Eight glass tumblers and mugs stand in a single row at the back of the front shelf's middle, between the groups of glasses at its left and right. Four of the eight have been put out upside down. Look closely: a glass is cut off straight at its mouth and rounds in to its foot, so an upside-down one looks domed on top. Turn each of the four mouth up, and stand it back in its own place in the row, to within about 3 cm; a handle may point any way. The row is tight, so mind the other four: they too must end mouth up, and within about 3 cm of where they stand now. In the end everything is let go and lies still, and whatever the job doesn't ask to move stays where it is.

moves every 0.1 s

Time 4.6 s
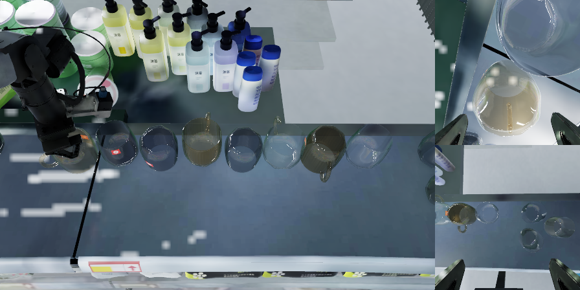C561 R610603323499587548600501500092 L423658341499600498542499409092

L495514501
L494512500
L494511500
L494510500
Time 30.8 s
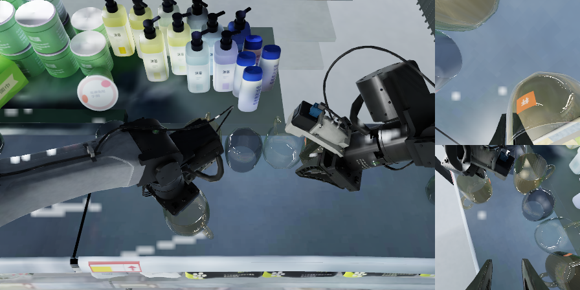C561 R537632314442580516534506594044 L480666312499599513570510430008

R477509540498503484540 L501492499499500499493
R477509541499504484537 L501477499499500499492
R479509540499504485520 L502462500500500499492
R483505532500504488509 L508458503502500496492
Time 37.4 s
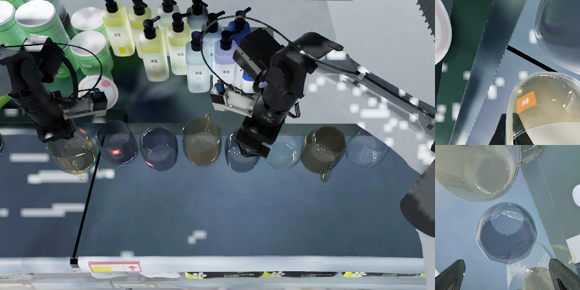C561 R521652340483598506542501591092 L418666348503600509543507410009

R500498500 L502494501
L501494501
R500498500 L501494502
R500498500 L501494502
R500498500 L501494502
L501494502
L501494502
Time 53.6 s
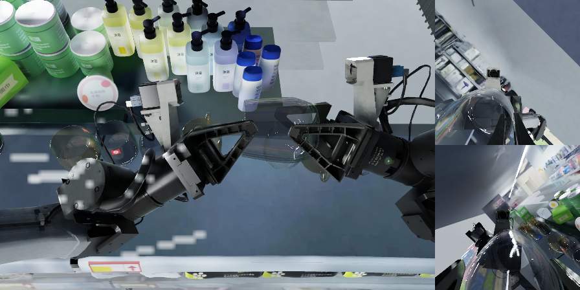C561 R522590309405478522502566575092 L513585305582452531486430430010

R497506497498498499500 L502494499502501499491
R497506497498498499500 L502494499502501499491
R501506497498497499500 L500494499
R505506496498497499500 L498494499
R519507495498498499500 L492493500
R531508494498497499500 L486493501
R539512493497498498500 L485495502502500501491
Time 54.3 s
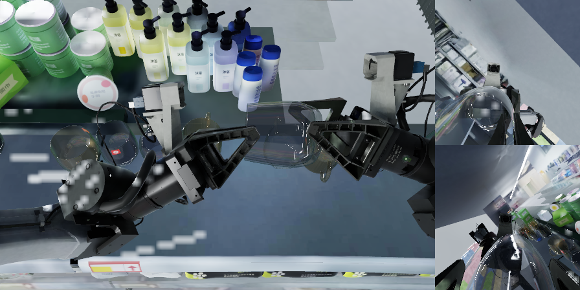C561 R528586309406474521501563578092 L513587303584454528485430430010

R539520492494497496500 L483495505502498502491
R529535498490495488500 L486491502504500507491
R520544504487494481500 L489489498507502511491
R514547508489492476500 L492493494510503514491
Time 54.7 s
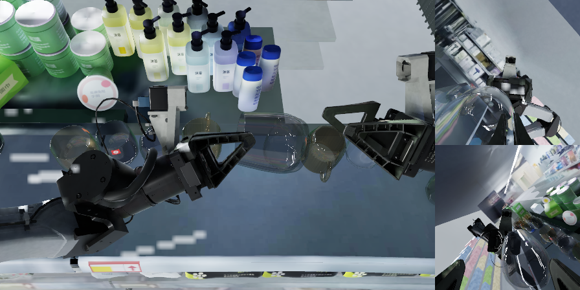C561 R539592310403488523508570571092 L513595306591471530498425434010

R512535509498491476500 L495498493512504516491
R512528509505491476500 L498501493513505517491
R511531512507490475500 L499497494514505516491
R512531515510490475500 L501489495515505514491
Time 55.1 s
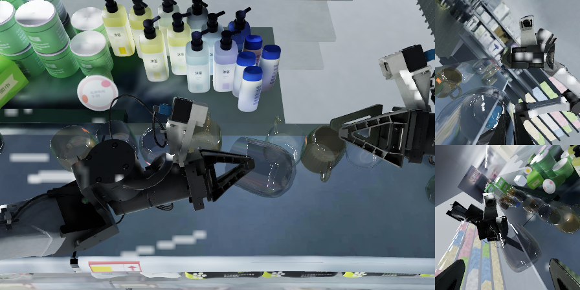C561 R542600313403515517523575562092 L515610304597498526516426434009

R513529519514490476500 L502479496516506512492
R513529522515490477500 L503474497517506511491
R514532525514491476500 L505474498517506511491
R516536526510492474500 L507477499516506511492
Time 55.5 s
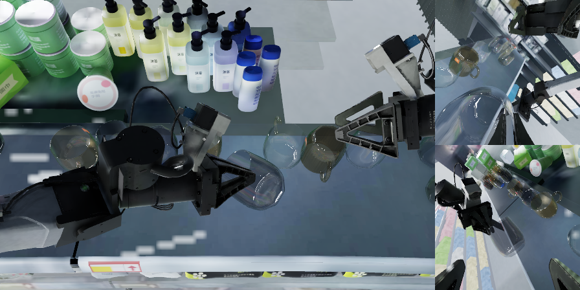C561 R546607318410542509536563569092 L516620303594528520534437430009

R517538526507493473500 L509481501515507512492
R518540525505494473500 L512489502514507514492
R519541524502495473500 L515497501514507515492
R519543522499495472500 L516501501513507516492
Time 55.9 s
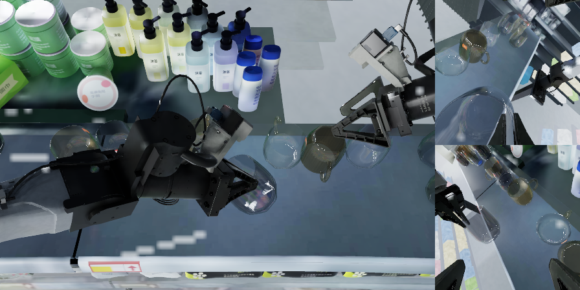C561 R551614325424564508547546575092 L518627302585550515543449425009

R519543521497495472500 L517501503513506516492
R518544519496495471500 L517499510513505516492
R518544517495496471500 L517500515513505516492
R519543516494496472500 L517500526513505516492
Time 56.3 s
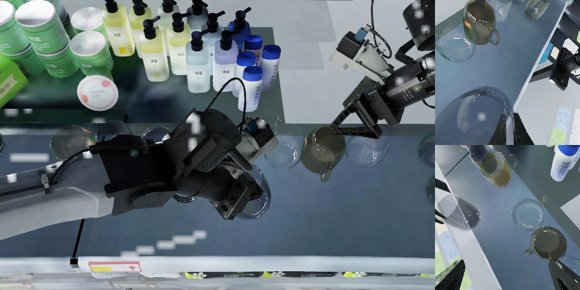C561 R555623332445583506554530579092 L521636303569572513551465421009

R519543516493497472500 L517501535512506516492
R520543516493497472500 L515495543511505512492
R520543514493497471500 L512489549511505508492
R521543513493497471500 L507483555510503502492
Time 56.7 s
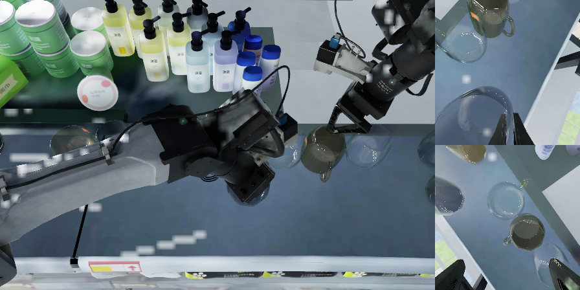C561 R559631339469595504557515580092 L524642313553584512552479417009

R521543513493497471500 L505479558509502498492
R519546509492498473500 L503479553507502496492
R517548505492498476500 L502481548505502496492
R513546500493499483500 L502488536504503496492
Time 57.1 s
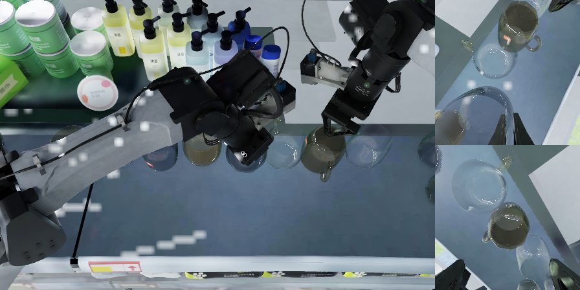C561 R562639343491600503557502582092 L524641328551584516553483417009

R510544497493501489500 L504494525503504495492
R509539491491501493500 L503505513502504495492
R508536486489502494500 L503511507502503495492
R506531487490501496500 L499519503501503497492
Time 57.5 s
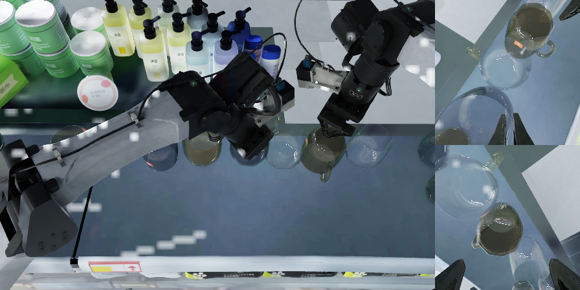C561 R563643346497600507556496583092 L526651334552584517552484416009

R505529487490501496500 L494513500500502498492
R505527486490501497500 L497494502502502495492
R504526486490501497500 L498485502503502494492
R504526486490501497500 L496489501502502496492
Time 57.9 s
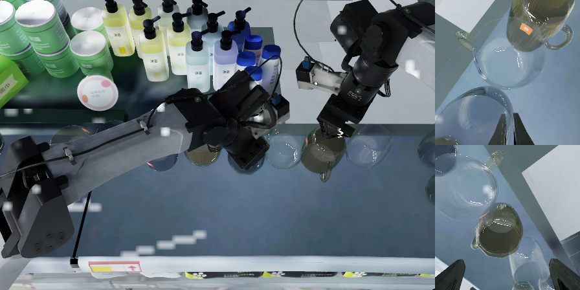C561 R563644346497600506556496583092 L526658334552583517552484416009

R504526486490501497500 L495492501501502497492
R504525486490501497500 L495495501500502497492
R504525486490501497500 L495498501
R504525486490501497500 L495499500
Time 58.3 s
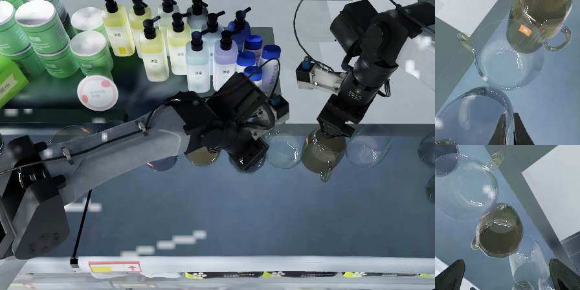C561 R563644346497600506556496583092 L526658334554582518551485415009

R504525486490501497500 L494502500
R504525486490502497500 L494505500
R503522489491501498500 L494507500
R502516492494501498500 L493507499
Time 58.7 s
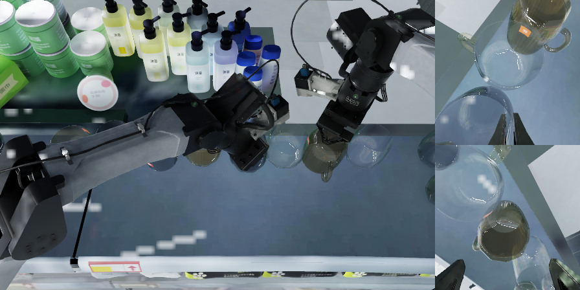C561 R564648344499600502556499583092 L527658334556581519551485415009

R502511493495501499500 L493507499497501501492
R502510494495501499500 L493507499497501501492
R502509494496501499500 L493507499497501501492
R502509495496501499500 L493507499497501501492
R502509495496501499500 L493507499497501501492
R502509495496501499500 L493507499497501501492
R502509495496501499500 L493507499497501501492
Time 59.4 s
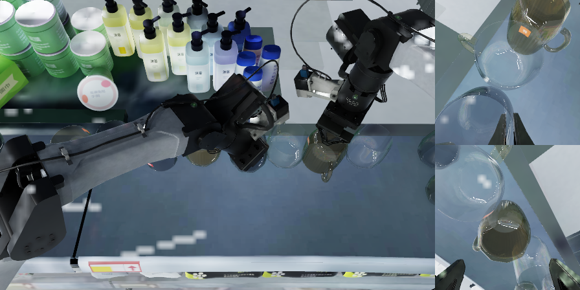C561 R564648344499600501556499583092 L527658334556580519550485415009

R502509495496501499500 L493507499497501501492
R502509495496501499500 L493507499497501501492
R502507496497501499500 L493507499496501501492
R501504498 L493507499496500501492
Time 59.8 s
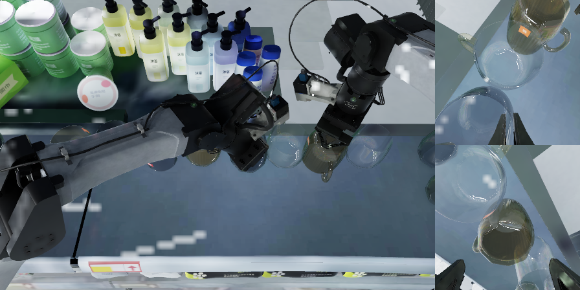C561 R565650343500600499556501583092 L527658334556580519550485415009

L493506499497500501492
L493507499497500501492
L493507499497501501492
L493507499497501502492
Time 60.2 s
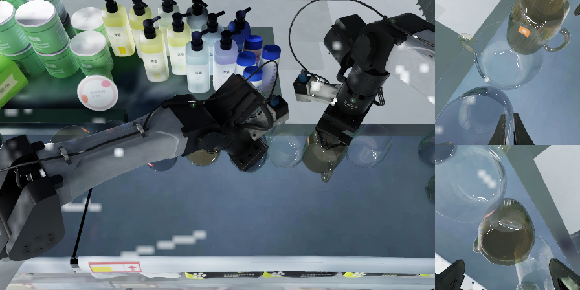C561 R565650343500600499556501583092 L526658334557580519550485415009

L493507499497500502492
R500502499 L493506499497500501526
R500505499 L493506499496500501526
R500514500 L494501500497500501517
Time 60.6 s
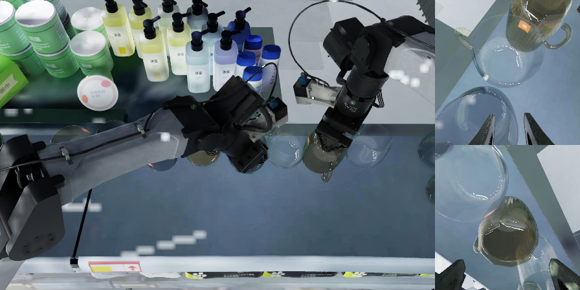C561 R565652342501600497557502582092 L526659334556581518550485415033

R499521502 L495493502499500499500
R500523501 L496478502501500497500
R500523500 L496463502503500494500
R499516501 L496459502503500494500
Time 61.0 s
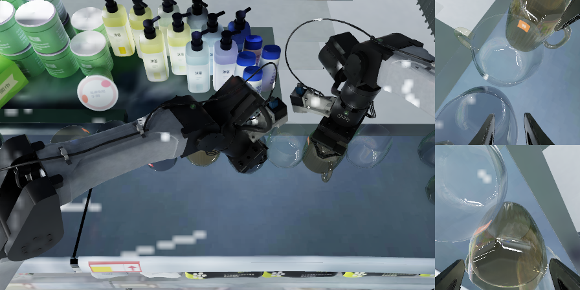C561 R565660342501600498557502582092 L526658333556581518550484415034

R500512501 L496448503504500492500
R499508502 L497441503505500491500
R499505502 L496447503504500489500
R499503502 L494455503502499487500
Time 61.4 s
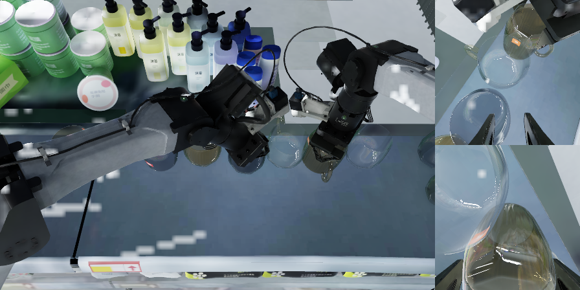C561 R565663341501600497557502582092 L526649333561576521549484414034

R499501502501500500476 L489465502500499486509
R499501503501500500476 L484474500497499487509
R499496503502500501483 L482478498495499488505
R499492503502500501483 L483477497495499487500
